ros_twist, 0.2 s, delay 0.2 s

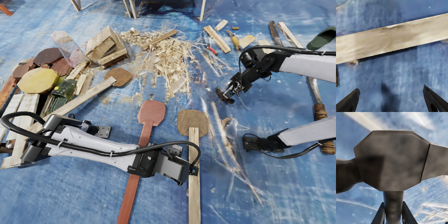R 296 -317 89, 8 15 -99, 66 73 17, 22. L -112 -26 81, -9 -42 -90, -98 21 -1, 90. Camera -48 6 611, 32 6 -94, 8 -100 -4

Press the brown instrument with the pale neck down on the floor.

right_twist: {linear: {x: -0.003, y: -0.011, z: -0.085}, angular: {x: -0.03, y: 0.00, z: 0.00}}
right_gripper: {position: 0.000}
left_twist: {linear: {x: -0.001, y: 0.001, z: -0.007}, angular: {x: 0.01, y: 0.00, z: 0.00}}
left_gripper: {position: 0.092}
